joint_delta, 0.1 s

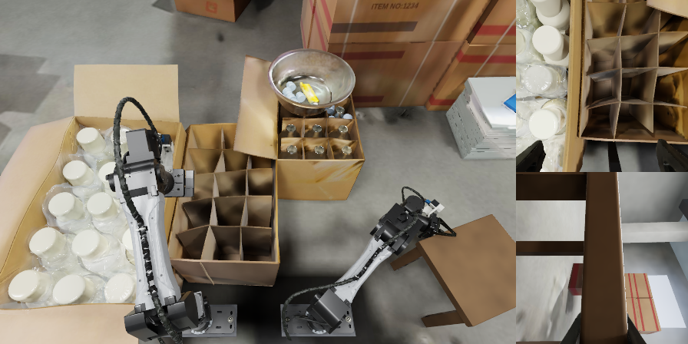R joints -46 170 103 63 71 -85, 276 -684 286, -45 -89 -2, -3 -1 100, 30. L joints 14 78 99 -83 5 12, 281 225 635, 47 3 -88, 3 -100 -2, 93. Camera -108 3 1286, 55 0 -84, 0 -100 0

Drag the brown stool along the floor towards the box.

R495539523477521468470
